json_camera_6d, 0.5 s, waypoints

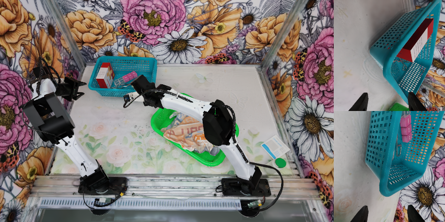R -92 -97 952, -16 -26 95, -15 -95 -28, 49. L -420 -113 964, 41 -15 90, 34 -89 -31, 49. Camera 888, 0 -55 -84
{"right": {"position": [-0.092, -0.097, 0.952], "rotation": [-0.976, 0.188, -0.108, -0.151, -0.947, -0.284], "gripper": 0.049}, "left": {"position": [-0.420, -0.113, 0.964], "rotation": [-0.844, -0.434, 0.316, 0.343, -0.888, -0.305], "gripper": 0.049}}

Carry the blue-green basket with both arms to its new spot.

{"right": {"position": [-0.103, -0.103, 1.004], "rotation": [-0.982, 0.169, -0.088, -0.138, -0.950, -0.280], "gripper": 0.048}, "left": {"position": [-0.402, -0.120, 1.013], "rotation": [-0.839, -0.442, 0.318, 0.353, -0.886, -0.300], "gripper": 0.048}}
